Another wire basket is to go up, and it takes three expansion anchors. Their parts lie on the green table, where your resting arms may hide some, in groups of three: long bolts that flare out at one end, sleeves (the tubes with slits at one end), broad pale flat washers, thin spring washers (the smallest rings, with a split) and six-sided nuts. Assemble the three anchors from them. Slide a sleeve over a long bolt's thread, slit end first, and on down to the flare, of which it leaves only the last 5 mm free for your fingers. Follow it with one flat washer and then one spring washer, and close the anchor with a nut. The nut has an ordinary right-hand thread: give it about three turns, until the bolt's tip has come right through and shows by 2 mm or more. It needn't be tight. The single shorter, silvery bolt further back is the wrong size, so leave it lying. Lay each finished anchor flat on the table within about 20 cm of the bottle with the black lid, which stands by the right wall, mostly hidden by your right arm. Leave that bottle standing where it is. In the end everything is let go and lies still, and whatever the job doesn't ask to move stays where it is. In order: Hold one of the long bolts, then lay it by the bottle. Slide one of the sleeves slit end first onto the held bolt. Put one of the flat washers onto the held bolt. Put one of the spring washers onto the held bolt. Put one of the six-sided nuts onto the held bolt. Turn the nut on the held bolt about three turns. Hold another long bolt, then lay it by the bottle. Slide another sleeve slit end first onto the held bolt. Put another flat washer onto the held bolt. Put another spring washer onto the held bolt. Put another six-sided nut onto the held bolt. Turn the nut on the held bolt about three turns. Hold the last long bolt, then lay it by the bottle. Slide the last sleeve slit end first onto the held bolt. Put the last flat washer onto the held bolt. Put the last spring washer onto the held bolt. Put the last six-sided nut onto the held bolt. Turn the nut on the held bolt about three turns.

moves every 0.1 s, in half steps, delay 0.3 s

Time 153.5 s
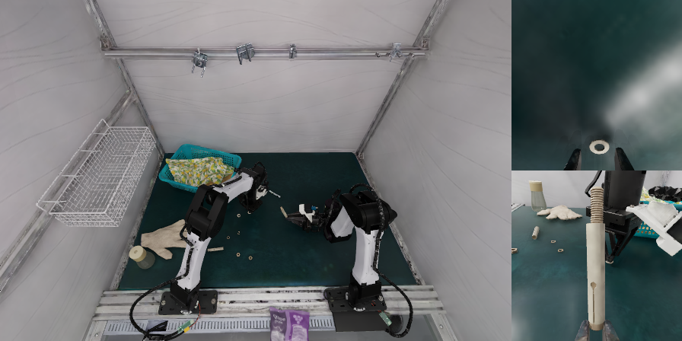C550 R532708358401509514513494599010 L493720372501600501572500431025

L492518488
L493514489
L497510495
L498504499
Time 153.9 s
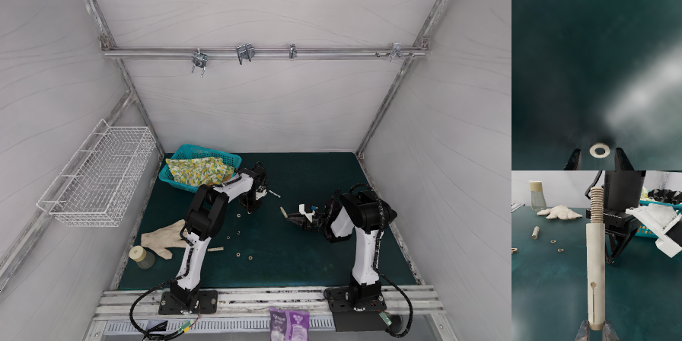C550 R532709358401509514513494599010 L492721371500600500572500431025

L498502499498500499475
L498502499498500499475
L498502499500500500487
L498502499500498500487
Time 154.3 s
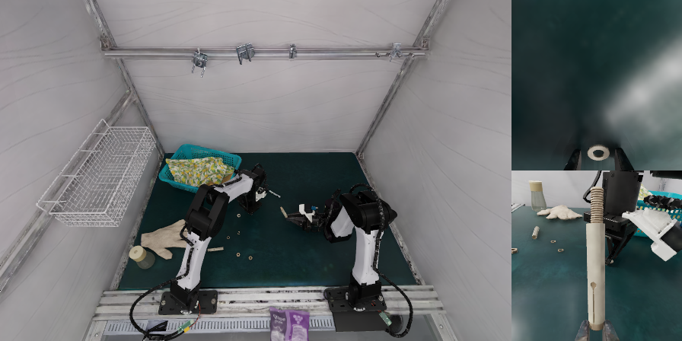C550 R532709358401509514513494599010 L492722371500600499572499430014

L498502499500498500487
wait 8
L512458495499494494490
L525412489498488490490
L545372480497480482490
L566340477500472474490
L554368475502476476490
L562360463500476474490
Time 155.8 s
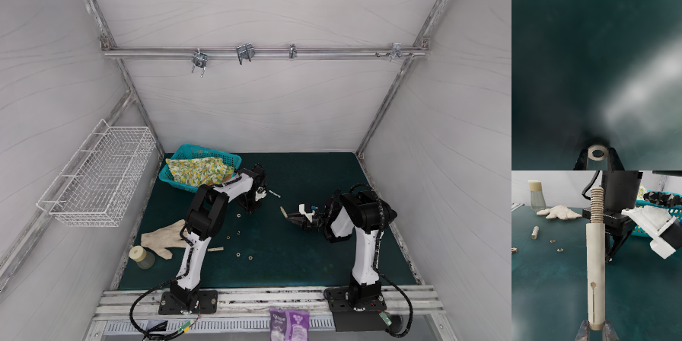C550 R533709358401509514513494599010 L493717370502600497574497433014

L567354457497474472490
L587346455498468467490
L570374459500476472490
L575376450499474470490
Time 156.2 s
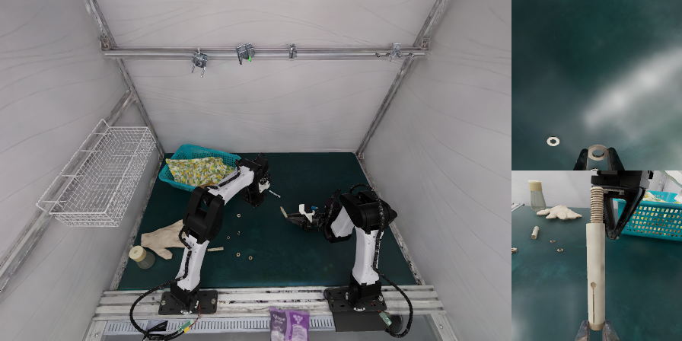C550 R533709358401509514513494599010 L501702369512599497581489443014

L571406452498476475490
L574420458499476476490
L569436461501482477490
L560440469505484478490
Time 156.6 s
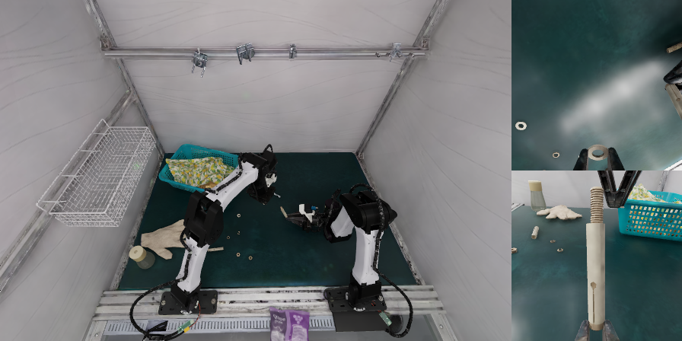C550 R533709358401509514513494599010 L511690364522597498586480453014

L549440478507486479490
L544442482508488481490
L534446484507492482490
L528454485507496485490
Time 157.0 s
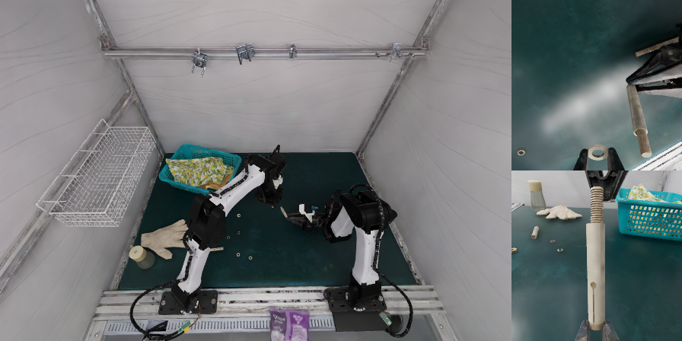C550 R533709358401509514513494599010 L519688360526596498588475460014

L524460486506498487490
L524464486507498488490
L527466486507500488490
L526466485507500488490
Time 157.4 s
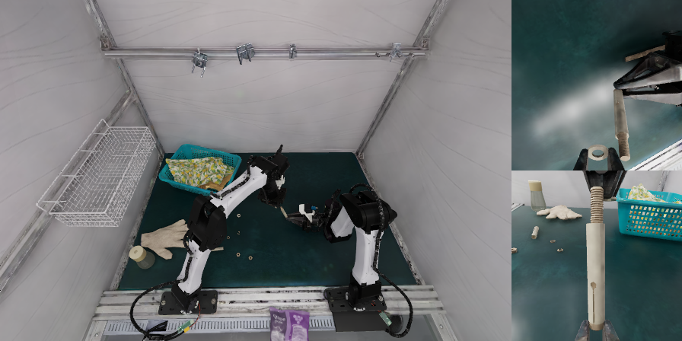C550 R533709358401509514513494599010 L521689359528596499589473463014

L523460488507500488490
L520458491507500488490
L520454491509502486490
L520454491509502486490
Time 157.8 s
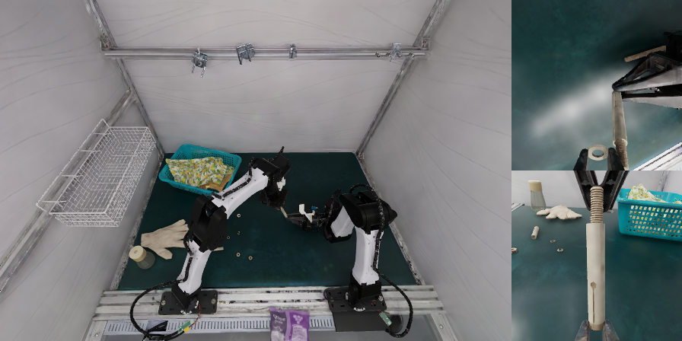C550 R533709358401509514513494599010 L522690358528596498589473464014

L520454491509502486490
L519452490507502488490
L519454490507502488490
L519464490506502489490
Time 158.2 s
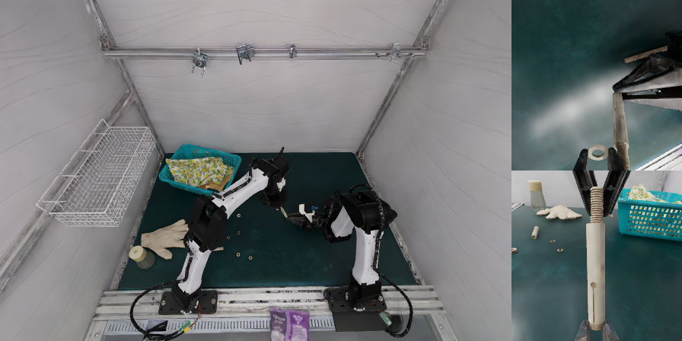C550 R533709358401509514513494599010 L522691359528596499589473464014

L519476493502502491490
L514490496
L498504506
L490508512
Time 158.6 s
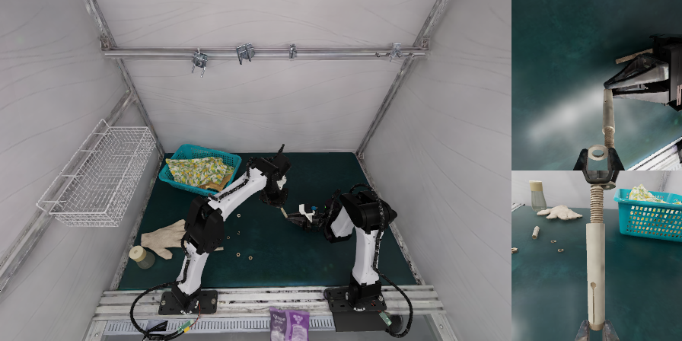C550 R533709358401509514513493599010 L525684356534594502587470461014

L490508512
L491508511
L491510508
L489514507
